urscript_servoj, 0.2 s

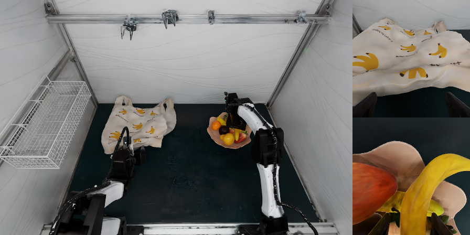R joints 8 139 126 -69 21 32, 508 -285 70, 18 -32 -93, -45 -87 21, 55. L joints -7 75 17 36 -6 -1, 354 276 111, 93 -1 -37, -2 -100 -1, 93. Camera -128 74 902, 65 -1 -76, -1 -100 1
servoj([0.1388, 2.4267, 2.1953, -1.2003, 0.3578, 0.5554]) # right
rq_move(104) # right
servoj([-0.1165, 1.3082, 0.2920, 0.6313, -0.0972, -0.0149]) # left
rq_move(0) # left

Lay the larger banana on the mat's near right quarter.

servoj([0.1389, 2.4255, 2.1964, -1.2032, 0.3579, 0.5554]) # right
rq_move(124) # right
